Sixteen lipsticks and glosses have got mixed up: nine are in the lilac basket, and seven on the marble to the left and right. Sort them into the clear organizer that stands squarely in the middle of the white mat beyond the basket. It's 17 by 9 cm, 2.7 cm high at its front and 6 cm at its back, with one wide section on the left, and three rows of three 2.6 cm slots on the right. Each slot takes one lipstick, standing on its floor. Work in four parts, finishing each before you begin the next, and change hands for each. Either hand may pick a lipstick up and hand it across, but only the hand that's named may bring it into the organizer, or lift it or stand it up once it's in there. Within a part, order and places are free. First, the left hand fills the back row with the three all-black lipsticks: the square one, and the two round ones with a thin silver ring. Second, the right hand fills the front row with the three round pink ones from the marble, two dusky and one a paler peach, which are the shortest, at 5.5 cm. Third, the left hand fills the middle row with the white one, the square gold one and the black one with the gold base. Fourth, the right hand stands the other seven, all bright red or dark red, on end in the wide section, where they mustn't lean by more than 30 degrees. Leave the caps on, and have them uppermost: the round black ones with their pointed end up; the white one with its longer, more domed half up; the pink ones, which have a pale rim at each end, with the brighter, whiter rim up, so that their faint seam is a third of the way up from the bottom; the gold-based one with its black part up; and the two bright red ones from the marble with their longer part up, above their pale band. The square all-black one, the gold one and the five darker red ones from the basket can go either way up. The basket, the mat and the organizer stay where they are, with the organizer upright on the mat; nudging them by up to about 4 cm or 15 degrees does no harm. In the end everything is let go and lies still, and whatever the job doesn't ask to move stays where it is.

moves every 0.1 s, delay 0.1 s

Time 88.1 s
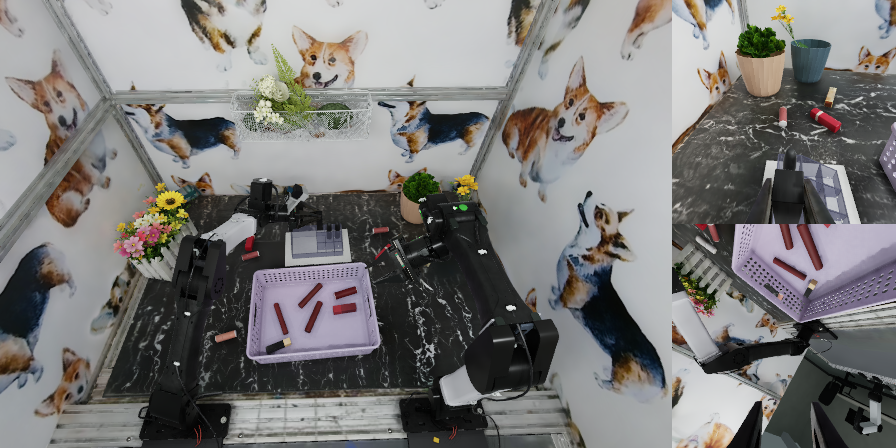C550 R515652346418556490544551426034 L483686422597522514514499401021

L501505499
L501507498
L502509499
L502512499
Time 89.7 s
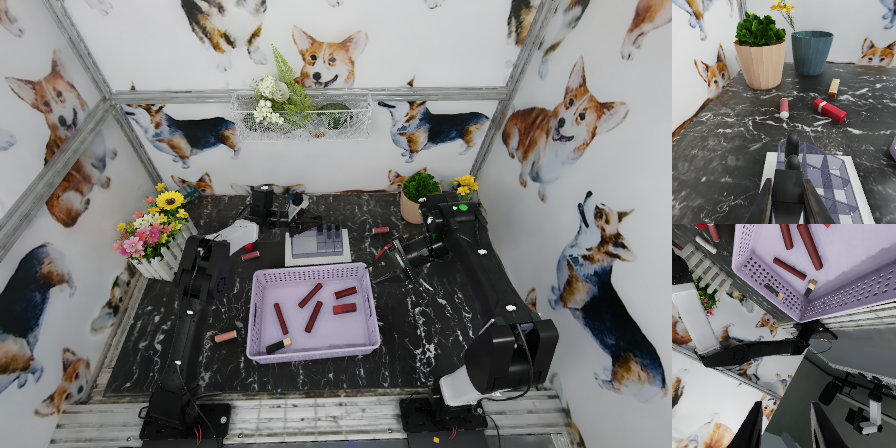C550 R515652346418556490544551426034 L483693422597521514514501401021

L502515498
L501515498
L501515498
L501514497
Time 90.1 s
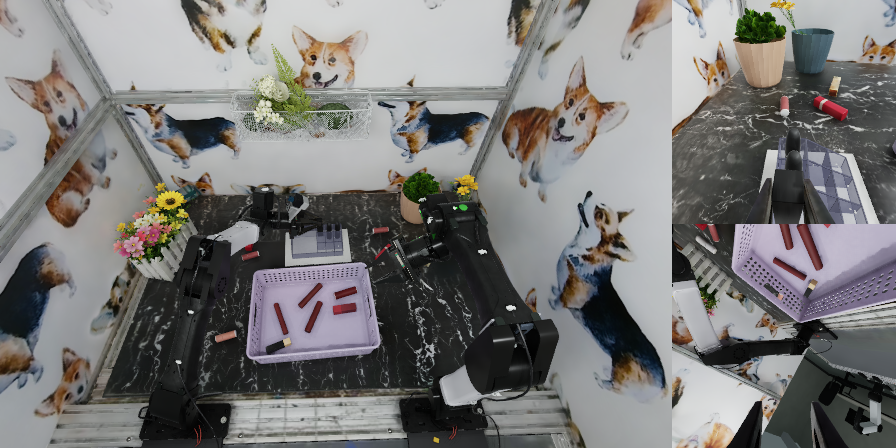C550 R515652346418556490544551426034 L483695422597521514514501401021

L501512497
L501510497
L502509498
L501509498
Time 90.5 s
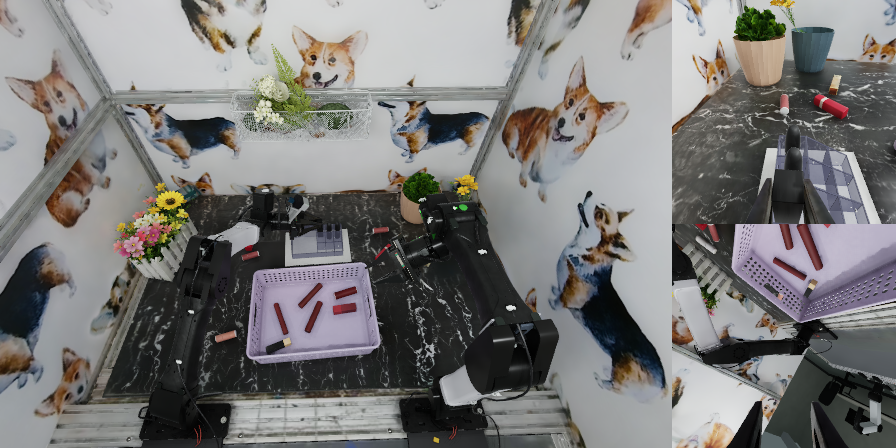C550 R515652346418556490544551426034 L483696422597521514514501401021

L501508498
L501506498
L501502500
hold
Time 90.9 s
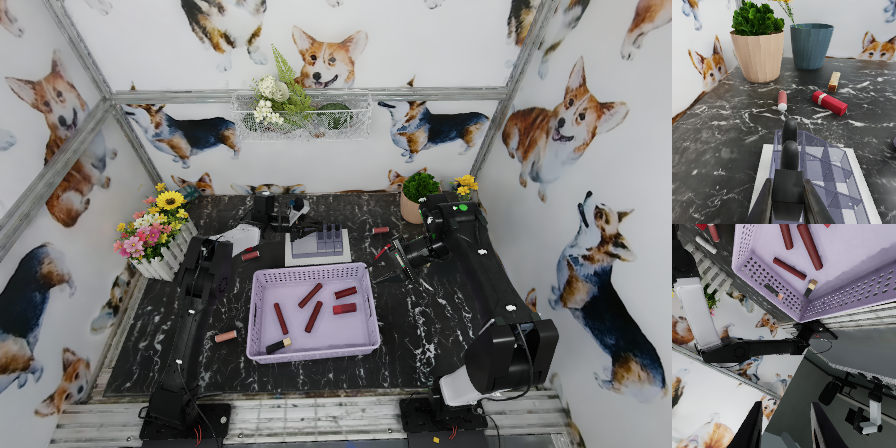C550 R515652346418556490544551426034 L483698421597521514514500401021

hold
hold
L500499501501499500519
L500499501501500500519
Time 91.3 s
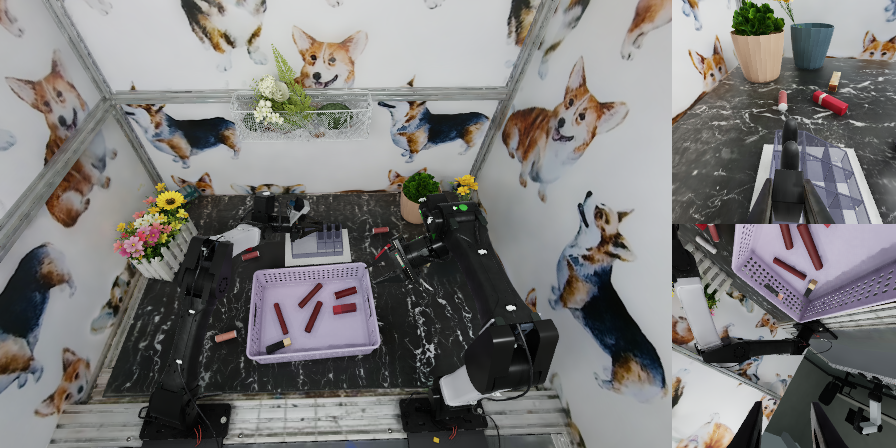C550 R515652346418556490544551426034 L483698421597521514514501401022

L500500500500500500513
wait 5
L498499500
L497497501
L498493501
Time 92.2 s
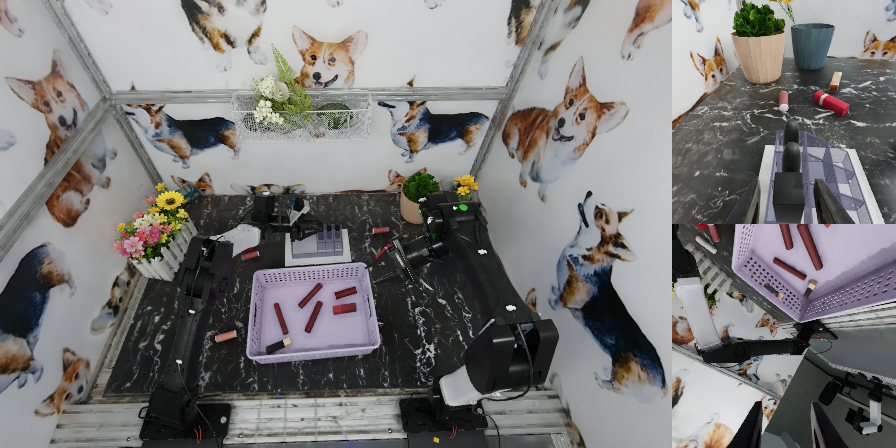C550 R515652346418556490544551426034 L483698421597521514514501401038

L498489501
L498481501
L498474501
L484469497500498505500
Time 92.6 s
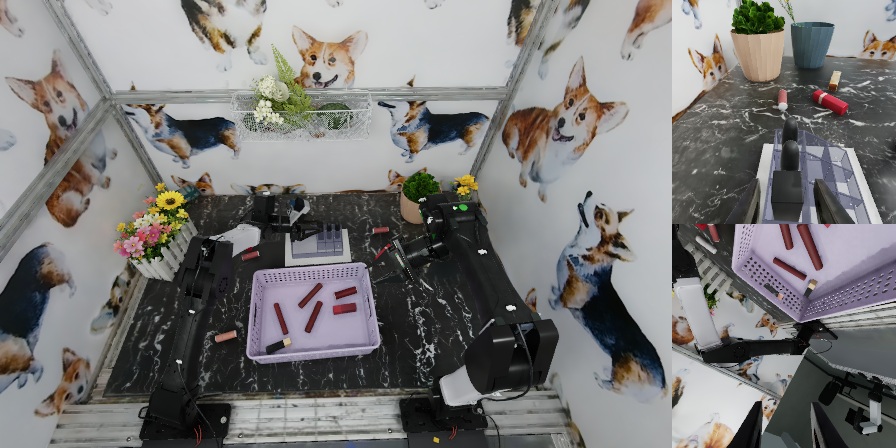C550 R515652346418556490544551426034 L483698421597522514514500401038

L471465493499497510500
L469463492500497511500
L459467491501496513500
L454477490500495515500
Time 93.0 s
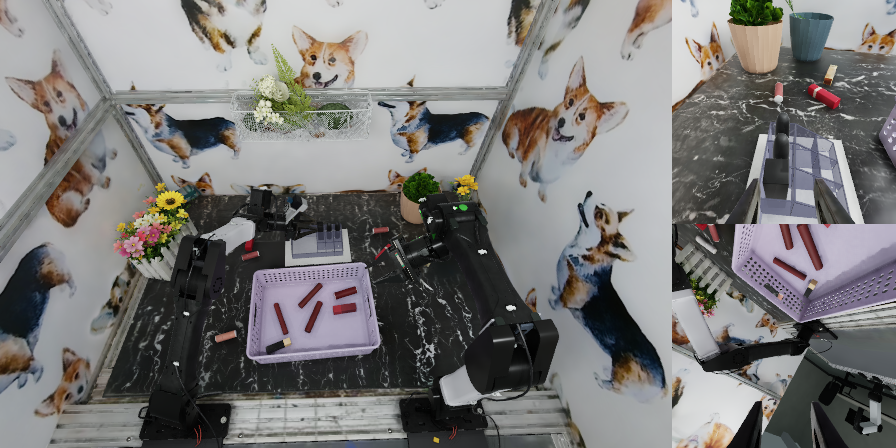C550 R515652346418556490544551426034 L480695419595529513515497401038

L451486487498495517500
L451492484497496518500
L451495483497496518500
L452495482498497518500
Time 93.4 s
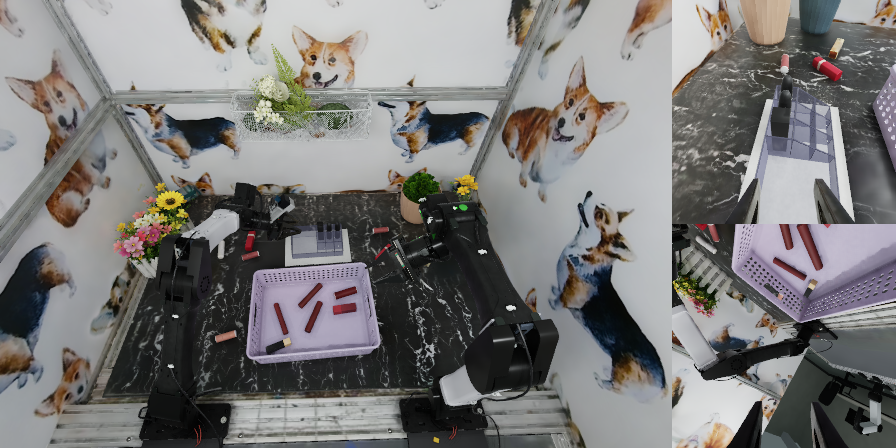C550 R515652346418556490544551426034 L466694416588544517520497402038

L451495482498497518500
L451496482498497518500
L451498481498496518500
L452501480497496518500
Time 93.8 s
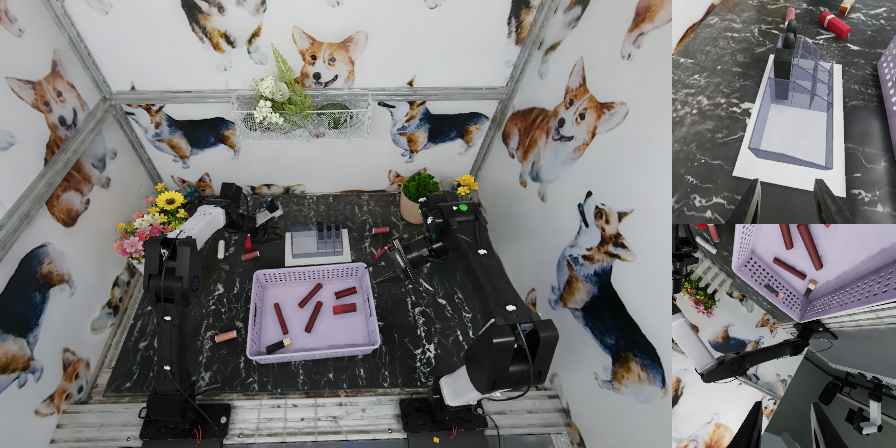C550 R515652346418556490544551426034 L451698412577561518525497403038

L452502479496496519500
L453501481497496518500
L465496485498498513500
L468494486499498512500
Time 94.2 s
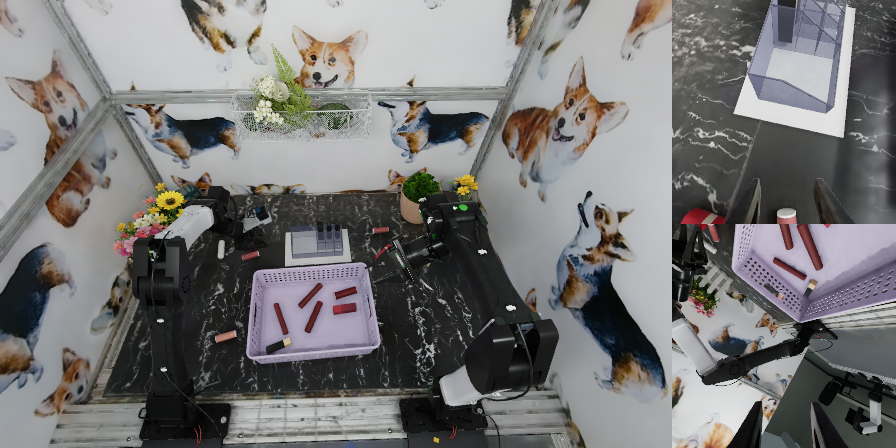C550 R515652346418556490544551426034 L438703408565574518530497405038

L472493488499498511500
L472492487499498510500
L474490489499498509500
L479488490500498506500
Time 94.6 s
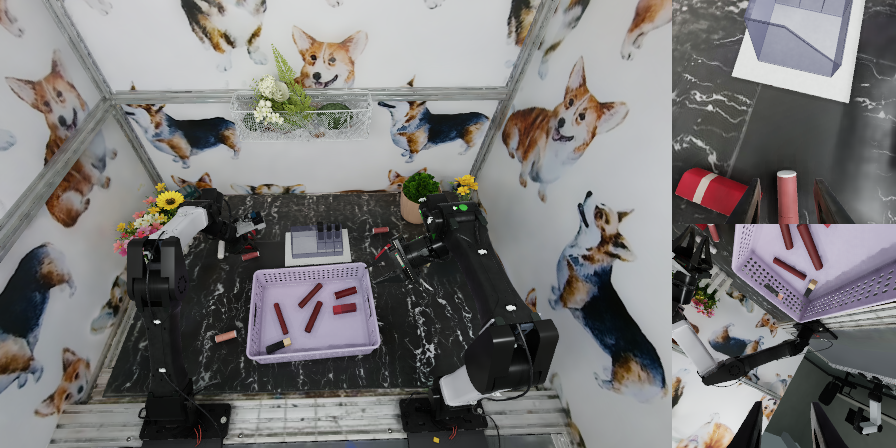C550 R515652346418556490544551426034 L430706405556581517531498405038

L482488491500498505500
L484486491500498505500
L485486492500498504500
L485485492500498504500
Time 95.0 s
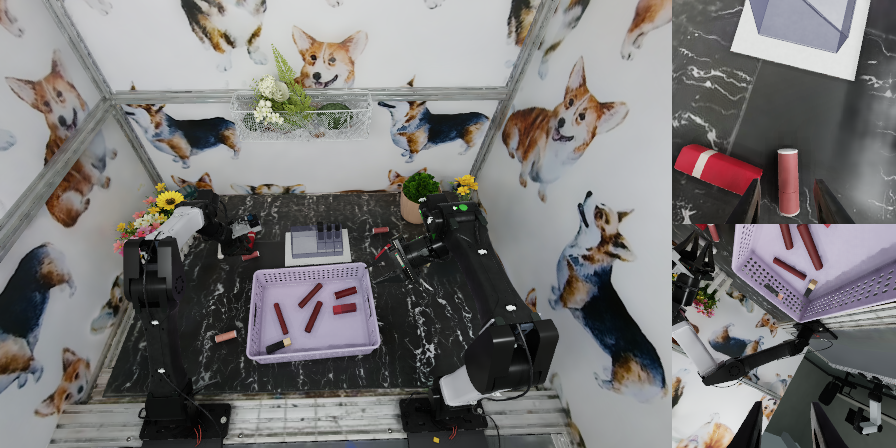C550 R515652346418556490544551426034 L426707404552584516532499405038

L485486492500498504500
L486486492500498504500
L488485492500499503500
L491484493
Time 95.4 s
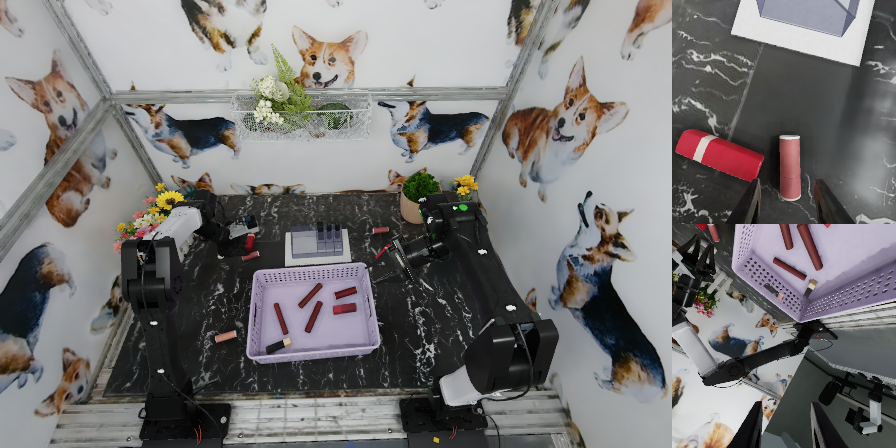C550 R515652346418556490544551426034 L423708403548586516533499406038

L493484494
L494483495
L495483496
L495483496
